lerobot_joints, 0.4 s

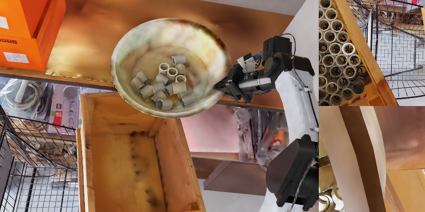R joints -12 119 115 -67 -34 22, 472 -315 86, 38 49 -78, -34 -71 -61, 14. L joints 12 78 97 -85 7 12, 275 347 190, 43 -3 -90, -4 -100 2, 92. Camera 5 15 720, 53 -19 -83, -10 -98 16
{"right_j1.pos": -11.8, "right_j2.pos": 118.6, "right_j3.pos": 114.5, "right_j4.pos": -67.3, "right_j5.pos": -34.0, "right_j6.pos": 21.9, "right_grip.pos": 15, "left_j1.pos": 11.7, "left_j2.pos": 78.0, "left_j3.pos": 97.4, "left_j4.pos": -84.8, "left_j5.pos": 6.8, "left_j6.pos": 12.2, "left_grip.pos": 100}

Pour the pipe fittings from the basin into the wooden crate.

{"right_j1.pos": -15.4, "right_j2.pos": 108.2, "right_j3.pos": 108.9, "right_j4.pos": -65.1, "right_j5.pos": -34.5, "right_j6.pos": 5.4, "right_grip.pos": 0, "left_j1.pos": 11.7, "left_j2.pos": 78.0, "left_j3.pos": 97.4, "left_j4.pos": -84.8, "left_j5.pos": 6.8, "left_j6.pos": 12.2, "left_grip.pos": 100}
